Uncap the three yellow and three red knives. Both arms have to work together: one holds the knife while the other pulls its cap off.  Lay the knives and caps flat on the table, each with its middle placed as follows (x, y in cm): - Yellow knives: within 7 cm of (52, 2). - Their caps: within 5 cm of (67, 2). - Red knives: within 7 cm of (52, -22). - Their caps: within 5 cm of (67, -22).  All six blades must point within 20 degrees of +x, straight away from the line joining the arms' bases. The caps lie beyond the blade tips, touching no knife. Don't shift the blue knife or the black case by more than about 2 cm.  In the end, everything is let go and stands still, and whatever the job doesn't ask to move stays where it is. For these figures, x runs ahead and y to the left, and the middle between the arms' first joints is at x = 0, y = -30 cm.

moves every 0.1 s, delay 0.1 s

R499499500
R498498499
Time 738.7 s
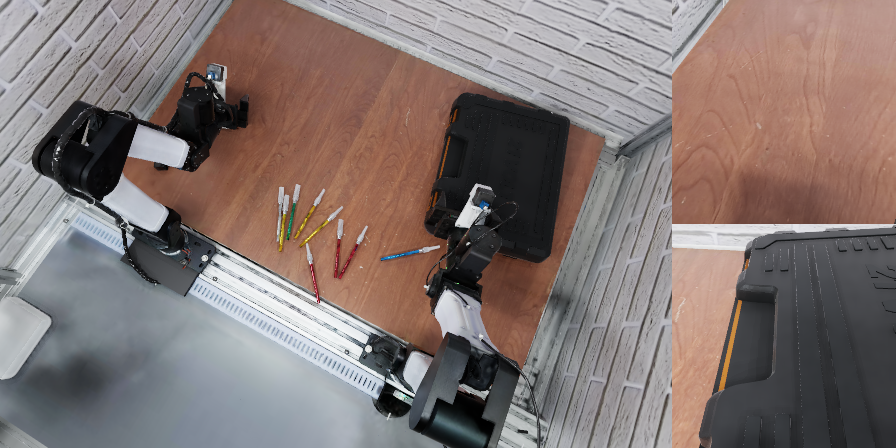C575 R569702316523539589596503474095 L430711390512544589597512480094

R485494493497498500500
R472488486494497500500
R450485474489494500500
R438491463483494501500
R435506454476494501500
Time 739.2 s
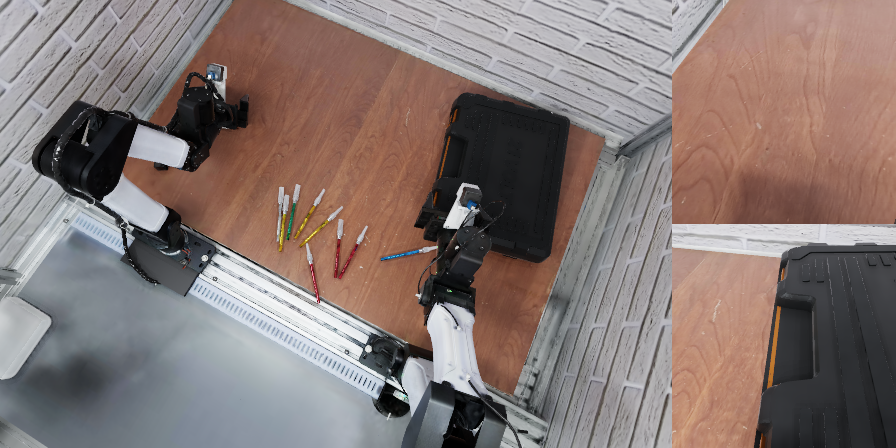C575 R558694313517540590598501481095 L430711390512544589597512480094

R439516450471496501500
R445520449470497500500
R449520448470498499500
R452518447472500497500
R454514448474500497500
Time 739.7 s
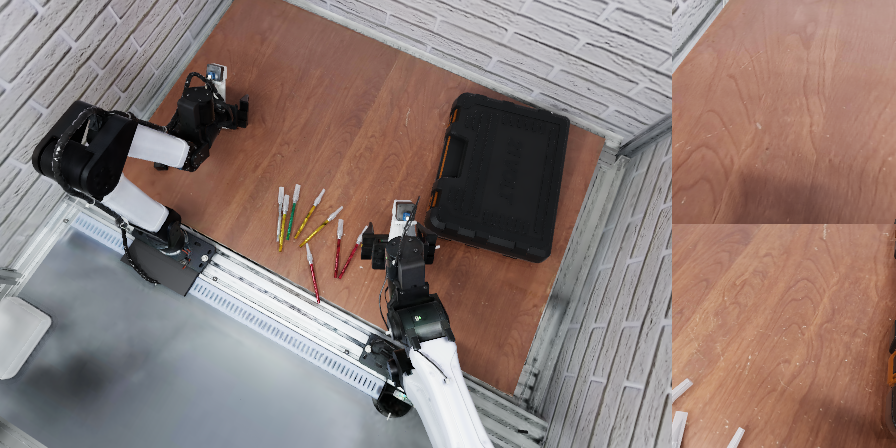C575 R526695297499563578600500501095 L430711390512544589597512480094

R456510450476501496460
R458508452477502496460
R457507454478502496470
R456505455479502496490
R463506463483502497495
